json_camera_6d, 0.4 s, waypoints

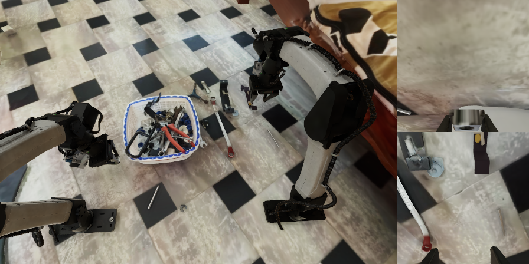R 225 -124 724, -3 51 86, 100 -3 5, 46. L -298 97 693, 29 47 83, -27 -80 54, 27. Camera 715, 3 -50 -87
{"right": {"position": [0.225, -0.124, 0.724], "rotation": [-0.053, -0.857, 0.513, 0.998, -0.031, 0.053], "gripper": 0.046}, "left": {"position": [-0.298, 0.097, 0.693], "rotation": [-0.919, 0.379, 0.106, -0.266, -0.797, 0.542], "gripper": 0.027}}

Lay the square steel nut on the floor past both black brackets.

{"right": {"position": [0.225, -0.124, 0.724], "rotation": [-0.053, -0.857, 0.513, 0.998, -0.031, 0.052], "gripper": 0.046}, "left": {"position": [-0.299, 0.080, 0.690], "rotation": [-0.913, 0.378, 0.153, -0.262, -0.832, 0.490], "gripper": 0.021}}
